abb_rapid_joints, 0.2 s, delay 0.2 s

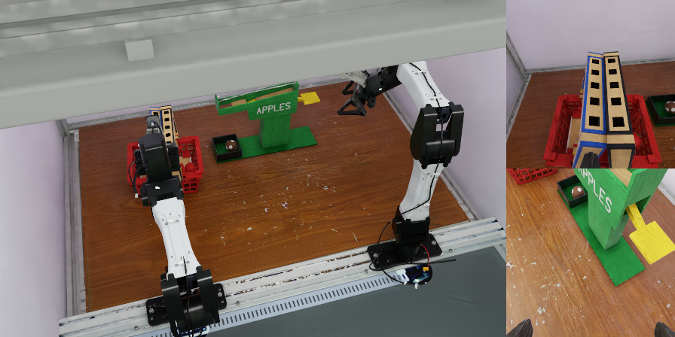R joints -6 97 97 -69 -41 -59, 380 -246 255, 37 60 -71, 86 -51 1, 90. L joints 3 44 46 -21 5 4, 301 305 289, 94 -4 -33, -6 -100 -4, 0. Camera -598 311 1164, 65 -19 -74, -27 -96 1
T_ROB_R: MoveAbsJ [-6.1,96.7,97.0,-68.8,-40.9,-59.2], vmax, fine, tool0;
T_ROB_R: g_MoveTo 89.5;
T_ROB_L: MoveAbsJ [2.6,43.7,45.7,-21.0,4.7,3.8], vmax, fine, tool0;
T_ROB_L: g_MoveTo 0.0;

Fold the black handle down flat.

T_ROB_R: g_MoveTo 90.2;
T_ROB_L: MoveAbsJ [3.2,39.6,30.0,-10.1,6.6,3.9], vmax, fine, tool0;
